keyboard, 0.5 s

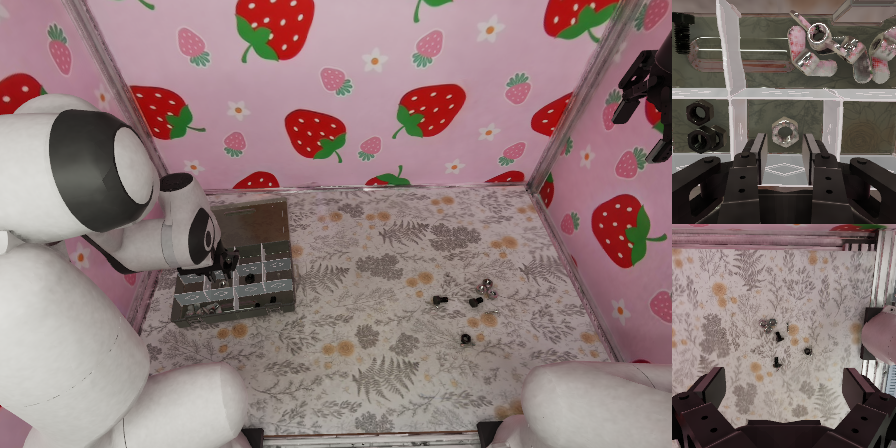R 429 347 445, 0 100 0, 3 0 -100, 85. L -317 808 513, 0 100 -1, -99 0 -15, 27. Camera 866, -2 77 64, 100 2 0

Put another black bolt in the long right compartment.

L> d30 r43 s3 q5
